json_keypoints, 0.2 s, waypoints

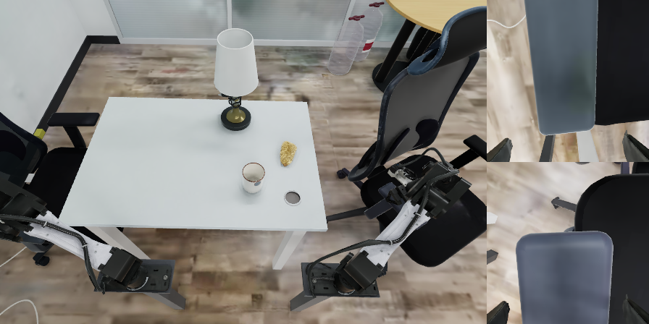R 366 -649 -123, 22 12 -97, 47 -88 0, 92. L 179 774 -80, 2 21 -98, 99 -12 0, 91. Camera -155 3 883, 55 -1 -83, 2 -100 2
{"right": {"points": [338.9, -663.3, -7.4, 339.4, -599.4, -123.4, 392.1, -698.1, -123.5]}, "left": {"points": [176.5, 749.4, 36.9, 233.9, 767.7, -80.7, 124.0, 781.2, -80.1]}}

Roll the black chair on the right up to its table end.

{"right": {"points": [352.3, -653.9, -34.6, 352.0, -589.2, -150.0, 404.2, -687.6, -151.5]}, "left": {"points": [176.5, 749.4, 36.9, 234.5, 767.6, -80.7, 123.5, 781.3, -80.1]}}
